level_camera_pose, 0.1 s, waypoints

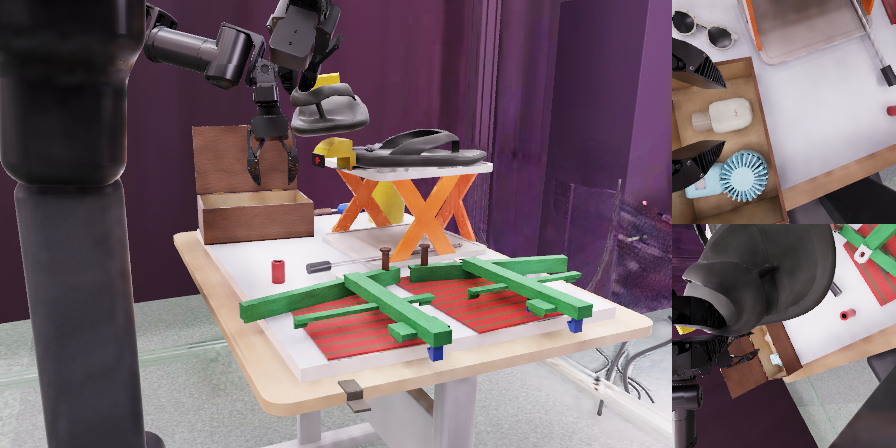R -59 15 928, -15 69 71, -96 -26 5, 5. L -131 226 1255, 7 97 -25, -100 6 -5, 57. Camera 336, 0 24 97, 100 0 0
R485504482485569571404474505005 L467557564507597475400506495057

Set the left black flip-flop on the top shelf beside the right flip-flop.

R484505482474563573405470491000 L467553564507597475401510510067
